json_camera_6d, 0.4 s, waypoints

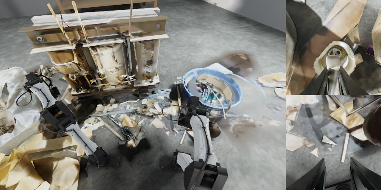R 262 182 727, 9 43 90, 93 28 -23, 39. L -627 16 826, -27 28 92, 83 -42 37, 17. Camera 829, -1 -63 -78
{"right": {"position": [0.262, 0.182, 0.727], "rotation": [0.347, -0.858, 0.379, 0.933, 0.275, -0.232], "gripper": 0.039}, "left": {"position": [-0.627, 0.016, 0.826], "rotation": [-0.494, -0.861, 0.122, 0.828, -0.423, 0.368], "gripper": 0.017}}

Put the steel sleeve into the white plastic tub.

{"right": {"position": [0.266, 0.225, 0.747], "rotation": [0.486, -0.787, 0.379, 0.867, 0.380, -0.322], "gripper": 0.038}, "left": {"position": [-0.629, 0.045, 0.884], "rotation": [-0.452, -0.866, 0.214, 0.866, -0.369, 0.336], "gripper": 0.000}}
